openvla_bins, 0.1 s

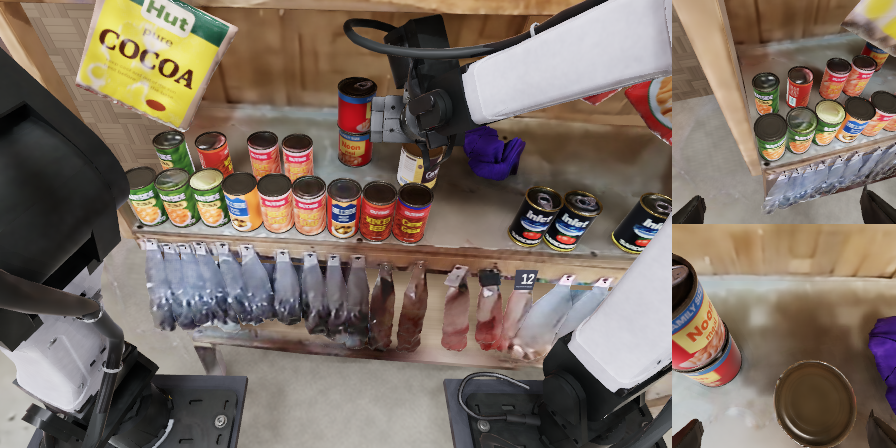R 123 -159 633, 9 -18 98, 100 5 -8, 91. L -336 -65 430, 28 -29 91, 95 22 -22, 86. Camera 494, 0 -67 -74

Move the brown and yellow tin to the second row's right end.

130 130 130 126 128 128 255 128 128 128 128 128 128 239
